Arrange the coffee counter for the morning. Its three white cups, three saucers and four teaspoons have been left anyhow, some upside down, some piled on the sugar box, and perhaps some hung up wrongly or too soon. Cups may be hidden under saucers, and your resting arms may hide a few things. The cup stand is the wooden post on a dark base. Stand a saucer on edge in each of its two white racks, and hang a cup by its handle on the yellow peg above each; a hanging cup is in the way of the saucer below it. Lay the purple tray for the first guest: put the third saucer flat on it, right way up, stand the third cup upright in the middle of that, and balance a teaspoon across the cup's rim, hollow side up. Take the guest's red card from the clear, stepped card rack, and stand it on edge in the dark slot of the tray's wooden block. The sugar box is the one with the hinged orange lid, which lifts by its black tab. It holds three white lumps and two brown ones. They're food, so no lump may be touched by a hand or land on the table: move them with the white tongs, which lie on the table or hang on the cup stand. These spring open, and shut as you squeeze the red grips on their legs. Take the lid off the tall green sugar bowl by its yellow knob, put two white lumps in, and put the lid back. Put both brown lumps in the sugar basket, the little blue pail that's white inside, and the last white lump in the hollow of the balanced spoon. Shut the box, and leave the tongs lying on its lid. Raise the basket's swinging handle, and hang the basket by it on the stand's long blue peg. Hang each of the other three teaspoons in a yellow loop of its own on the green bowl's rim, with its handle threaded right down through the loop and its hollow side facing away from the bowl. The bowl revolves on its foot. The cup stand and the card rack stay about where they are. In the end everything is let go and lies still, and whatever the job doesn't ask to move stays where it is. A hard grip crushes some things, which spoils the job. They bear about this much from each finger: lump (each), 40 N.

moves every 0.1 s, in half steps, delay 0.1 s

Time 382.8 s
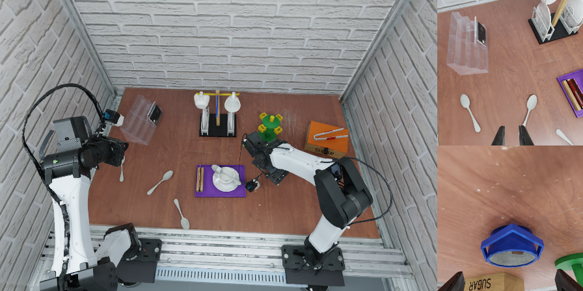C557 R549719365531590531432498573082 L428664358525571566594500465014

R504534520
R507534517
R511536515
R509534514
R509534514
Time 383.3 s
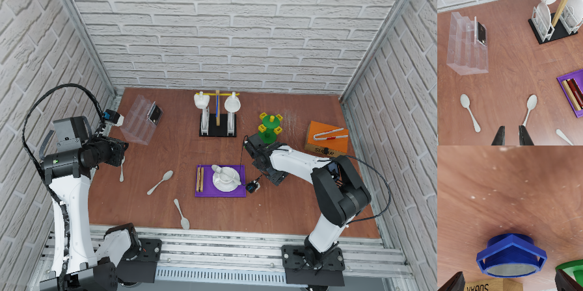C557 R549722366530590532431497572082 L428664358525571566594500465014

R508528512
R508528512
R508530512
R509530510
R508528506
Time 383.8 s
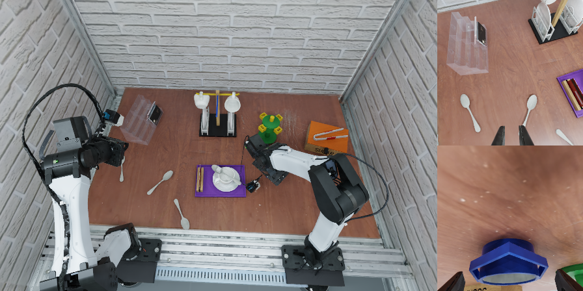C557 R550724368530589533431497572082 L428664358525571566594500465014

R506520504
R504518505
R506518504
R506518504
R505516503
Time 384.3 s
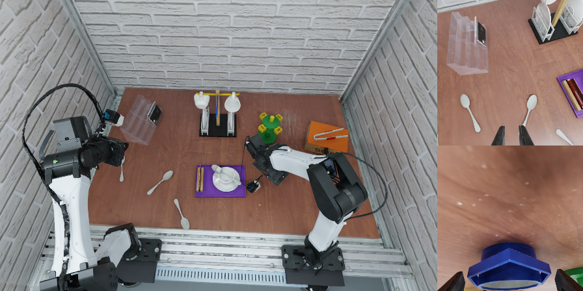C557 R551726368531589533431497572082 L428664358525571566594500465014

R501510502
R498504501
R498502501498500501495
R499500498498500501495
R499500498498500501490
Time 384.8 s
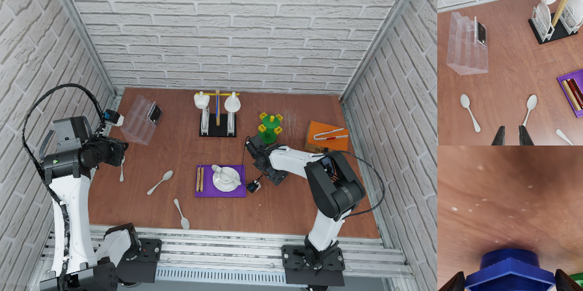C557 R551727369531590532432498573079 L428664358525571566594500465014

R497498499500500500490
R497498499500500500490
R497498499500500500490
R498498501500500500490
R498498501500500500495
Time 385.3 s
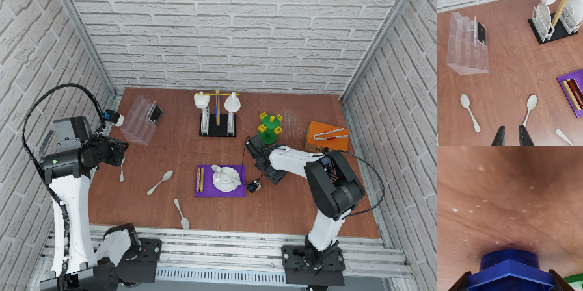C557 R551728369531590532432498573067 L428664358525571566594500465014

R498498501500500500495
R498498501500500500495
R499498503501500502505
hold
R497498503
hold
R498486501
R498474501
R501452496498500501500
R503430491497502499500
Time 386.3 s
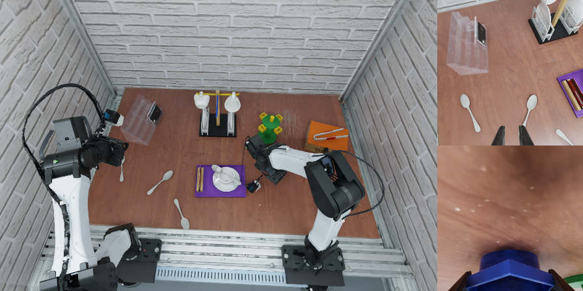C557 R551727368531590531432499573067 L428664358525571566594500465014

R501414483492512507500
R498410473484524516500
R486428477478542530500
R483450478473556540500
R474470485471564547500
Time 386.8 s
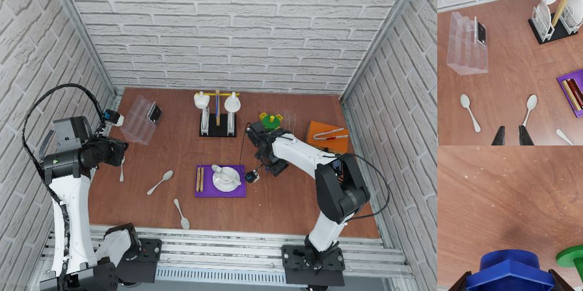C557 R549713370525594523440497580067 L428664358525571566594500465014

R468486491470568552500
R466492492472568555500
R466486492475570559500
R463480502484570560500
R458478512491568564500
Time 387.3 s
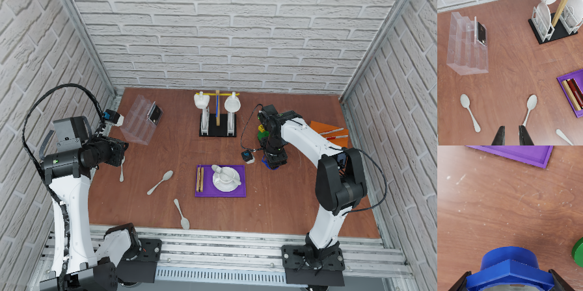C557 R546709372501600505479495598067 L428664358525571566594500465014

R456474520500568565500
R456468527507570567500
R457458531515572567500
R456448539521574567500
R442438548528574569500
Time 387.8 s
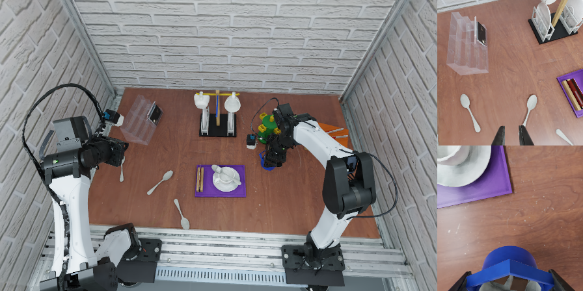C557 R544707374471595510524497597067 L428664358525571566594500465014

R432430557533574571500
R422420565541576569500
R416410571549578566500
R409402571554576563500
R417396575559578559500
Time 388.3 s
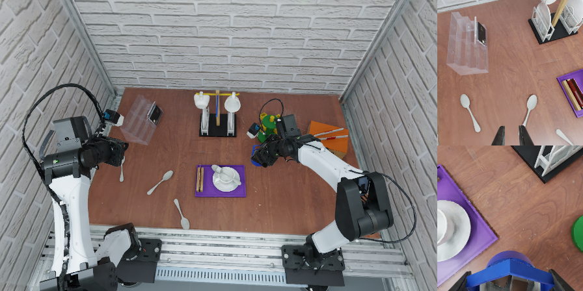C557 R535703378456580541565498576067 L428664358525571566594500465014

R428394576561578554500
R437390571565580553500
R442386567570580547500
R447388563571582544500
R445400558569580539500
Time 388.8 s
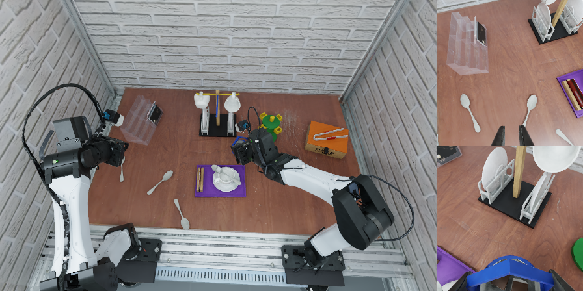C557 R518695383465556575589495545067 L428664358525571566594500465014

R447404551568580535500
R444398549565568534500
R446390547564560534500
R464398539553548533500
R476412531543538530500
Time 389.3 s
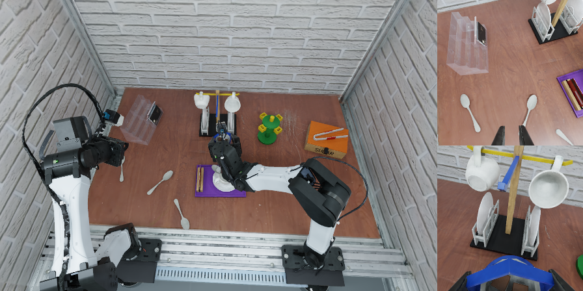C557 R503692389491531595599489513067 L428664358525571566594500465014

R485426524533526525500
R484436522528520521500
R488444529523514518500
R491448537521510519500
R497452528518508517500
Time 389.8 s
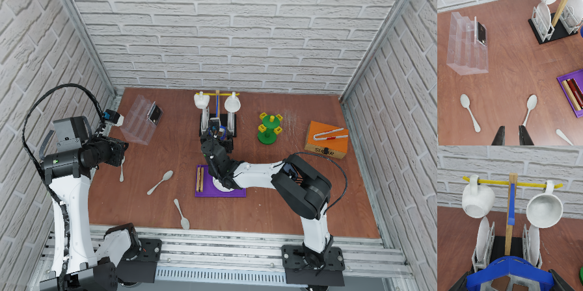C557 R499688393501520598600492501067 L428664358525571566594500465014

R500452519516506518500
R504452511514506518500
R503452510514506518500
R503452510514506518500
R503452510514506518500
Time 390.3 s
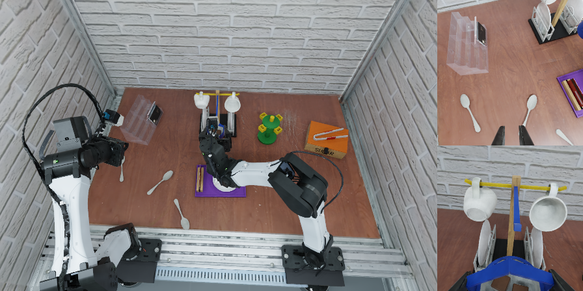C557 R498688395501519598600492500067 L428664358525571566594500465014

R503456510514504517500
R504466507511504513500
R503476503509502510500
R500482500506502506500
R499490498
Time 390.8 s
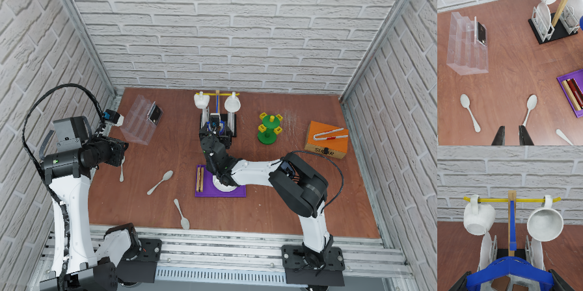C557 R498683396502513599600498498067 L428664358525571566594500465014

R499496498
hold
hold
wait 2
R499502503493498498500
R497502505487500498500
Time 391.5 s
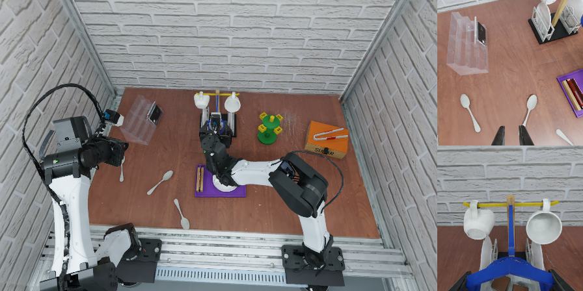C557 R499683396503512599600500497067 L428664358525571566594500465014

R498502507483500499500
R501502508479500500500
R504506507479498499500
R507504508477498499500
R506502506477498501500
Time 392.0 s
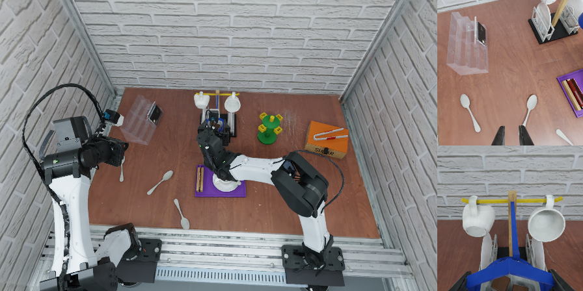C557 R498683398504520598600499496067 L428664358525571566594500465014

R506500504478498503500
R506500504475498502500
R508502504475498502500
R507500515480498502500
R508506525484498501500
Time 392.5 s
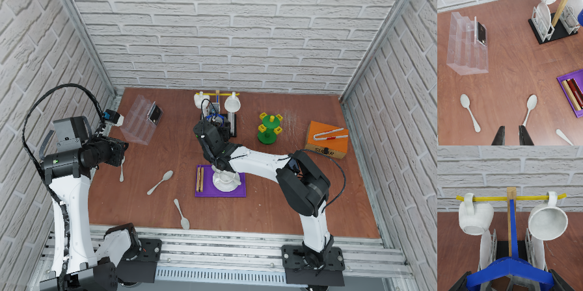C557 R498682401505530595600499495067 L428664358525571566594500465014

R507510534487498500500
R505518536491498499500
R499532530490496495500
R495552518489496493500
R493556511489496493500
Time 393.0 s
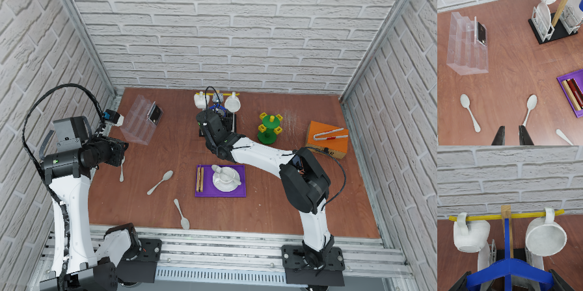C557 R500678407505532595600503494067 L428664358525571566594500465014

R494552508490496495500
R494548508492496494500
R496546508492496496500
R496546506494496496500
R497542503495496497500
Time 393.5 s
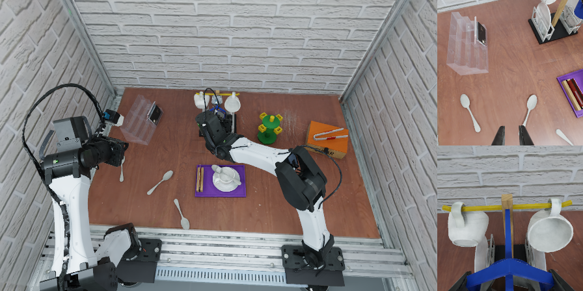C557 R500683408505534594600501494067 L428664358525571566594500465014

R497540503495496497500
R499540503494498496500
R500544500492498494500
R500544500492498494500
R502542499492498494500
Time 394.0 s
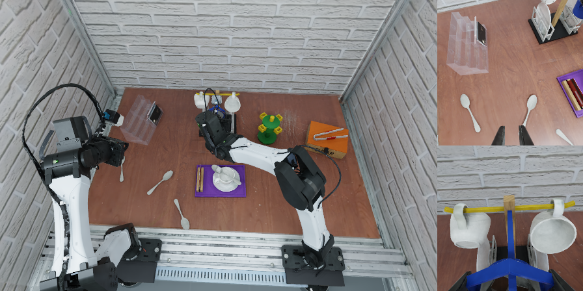C557 R499683409504533594600502495067 L428664358525571566594500465014

R502538499494498494500
R502528499494498496500
R501516497
R500504500500498500516
R499500498500500500516
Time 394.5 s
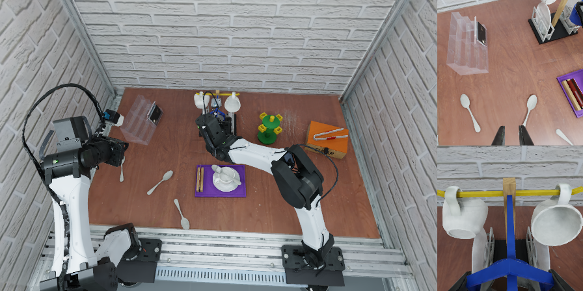C557 R499688409504536593600499496069 L428664358525571566594500465014

R500496500500500500511
R500496500
hold
R500496500
hold
R500496500
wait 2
R500496500
hold
R500496500
R500496500
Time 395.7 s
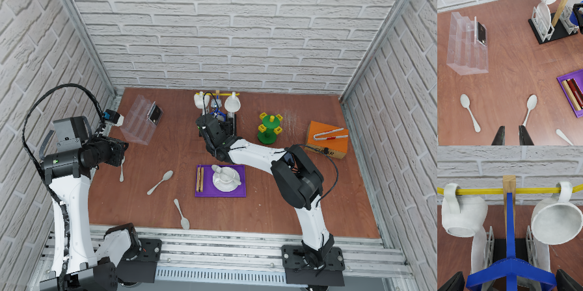C557 R499689409504537593600499496082 L428664358525571566594500465014

R500494500
R500494500
R500494500
R500494500
R500492500
R499490490 L506528498493504504509
R498486480 L510554497484510509509
R501482464 L514602498475516519505
R507476449 L515630500467522527500
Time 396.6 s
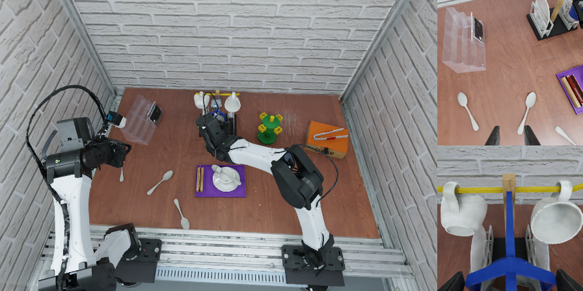C557 R499689408504537593600498496082 L429667357526573563593500463022

R504470427 L514650504467524534500
R502468413 L508650512468526538500
R520476418498502501500 L510648511470526537500
R542486430496500499500 L513644513471526534500
R579494439491498497500 L515638508472526530500
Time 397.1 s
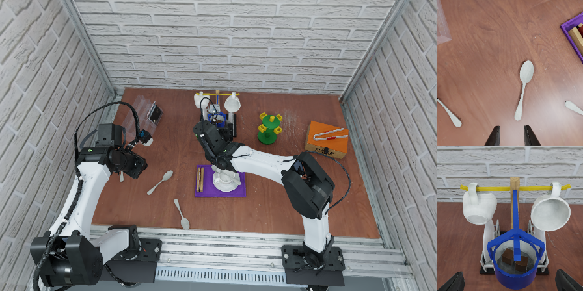C557 R498682396501537593600500499082 L434697356522591536584501446022

R597496443488494495500 L516636503471526528500
R620498441486490494500 L513612494474522523500
R634500440484486495500 L510590486476518518500
R639506436480482492500 L501550489485510513500
R636512433478480490500 L497526490492506509500
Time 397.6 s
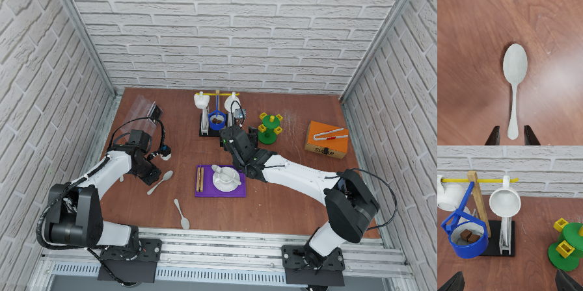C557 R521678386499542591600499501082 L438720355514598514575499433022

R629516431478476490500 L493512490496502506500
R624526429475474489500 L494510487496502506500
R617530427474472490500 L493510485493502504500
R611532427472470490500 L494510483493502504500
R597534423470470491500 L494510483493502504500
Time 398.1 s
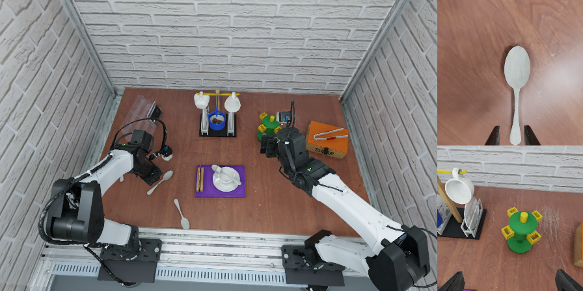C557 R552672375495548588600498507082 L438721356512598514574500433022

R581536419466468492500 L496510482493502504500
R558532412460464494500 L498508488494502502500
R544518408458462495500 L500504494
R529486409461460498500 L499502496
R522468407466462500500
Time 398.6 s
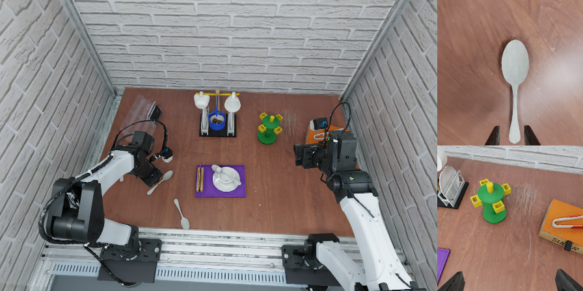C557 R575670362492562578599496514082 L438722354511599512573500432022

R525464429475472500500
R528470451479482500500
R509494470484486503500
R493512483485486507500
R481526487488486508500
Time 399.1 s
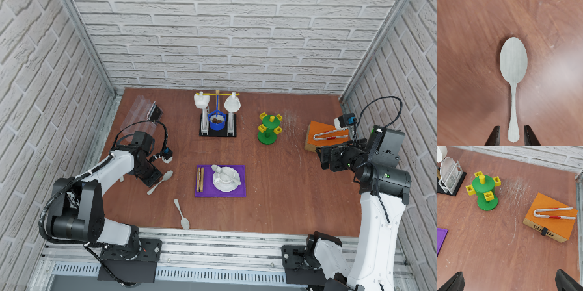C557 R585658353491567573598493519082 L438722354511599511573500432022

R481520493492488507500
R484512497496492506500
R487512498496494506500
R489510499496494506500
R494510500497496503500
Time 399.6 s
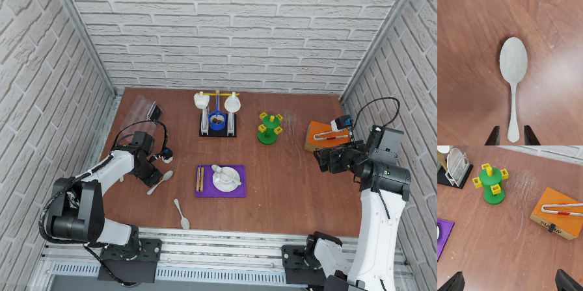C557 R583660352486570570597496523082 L438722354511599511573500432022

R496508499
R498506501
R500506500
R502506499
R502506499
R500506500
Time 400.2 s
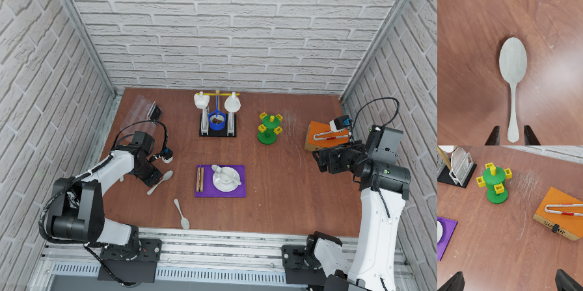C557 R582660352484570569597497525082 L438722354511599511573500432022

R500504500
hold
hold
hold
L503516503
L506530504
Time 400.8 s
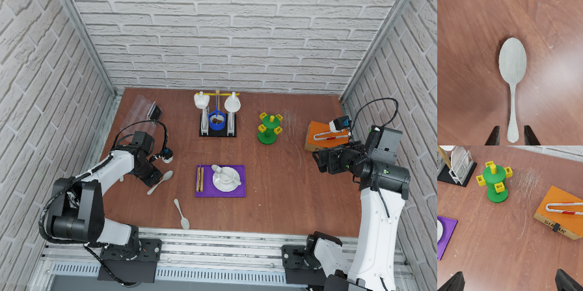C557 R582661352484571569597498525082 L438722354511599511573499432022

L505530503
L504532501
L505530503
L504528505
L503526503
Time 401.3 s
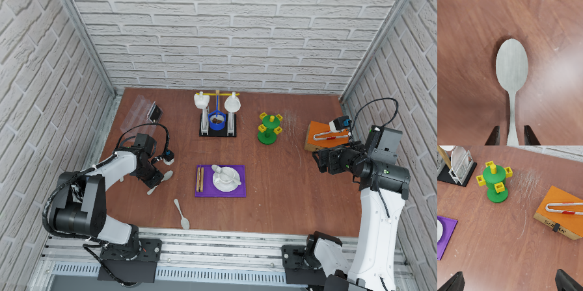C557 R582661352484571569597498525082 L438727354511599510573499431022

L503524503
L503522503
L504524501
L504524501
L504522499
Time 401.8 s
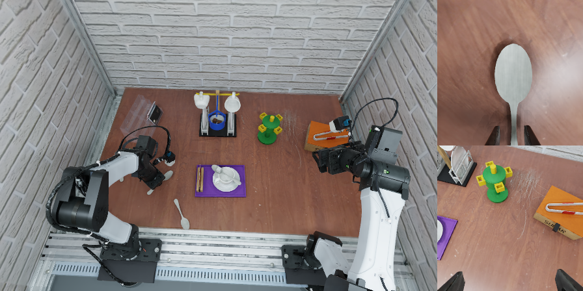C557 R582661352484571569597498525082 L439731355511599510572499431022

L501516497
L499510498
L499508498
L501508496
L501508496
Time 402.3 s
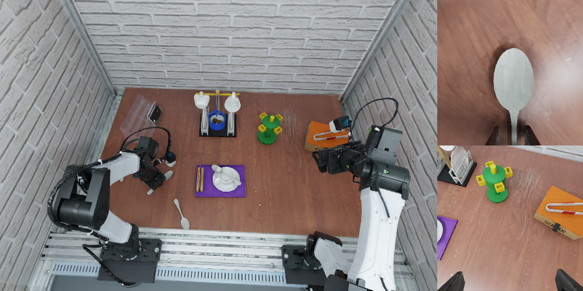C557 R582661352484571569597498525082 L439732355511599511572499431022

L500506494
L499504498
hold
L500500500501498502477
L500500500501498502477
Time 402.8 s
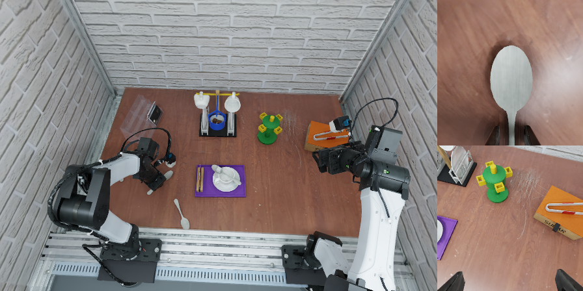C557 R582661352484571569597498525082 L439733355512599511573499432015

L498500501501498502492
L496500501
L496500501
L496500501
L496500501
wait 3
R473496509506488504495 L498488501
R446494515511474507495 L498478501
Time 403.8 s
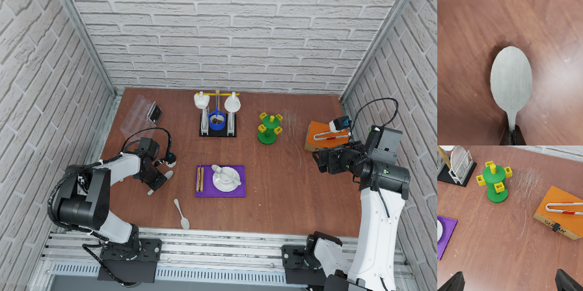C557 R582661352484571569597498525081 L440733355512599511574499432004

R398480531523448512490 L498456494498500501496
R364464542535430518490 L497434490496500501496
R341450547545416521490 L506410500501504496496
R335442549549412522490 L513400508504506492496
R334442545549410522490 L544402519515518476496
